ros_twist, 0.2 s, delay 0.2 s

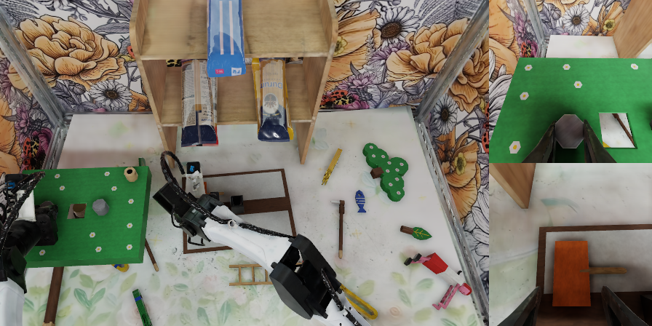R 431 122 30, 63 4 -77, 6 -100 0, 68. L 330 425 202, 79 2 -61, 3 -100 0, 28. Camera -8 14 926, 53 -2 -85, -2 -100 1

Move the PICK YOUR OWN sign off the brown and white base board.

right_twist: {linear: {x: 0.017, y: -0.005, z: -0.020}, angular: {x: -0.01, y: 0.00, z: -0.03}}
right_gripper: {position: 0.068}
left_twist: {linear: {x: 0.000, y: 0.000, z: 0.000}, angular: {x: 0.00, y: 0.00, z: 0.00}}
left_gripper: {position: 0.000}
